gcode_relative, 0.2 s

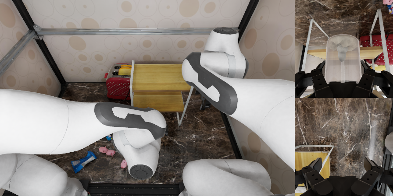R 329 -299 323, -1 -2 -100, -100 -4 1, 85. L 279 -98 220, 85 -15 -51, 17 99 -1, 63. Camera -137 -69 892, 64 1 -77, 2 -100 0

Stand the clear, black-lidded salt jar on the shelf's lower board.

T2 G91 G1 X23.3 Y-18.8 Z3.5 A0.0 B0.0 C-4.4 S22.9
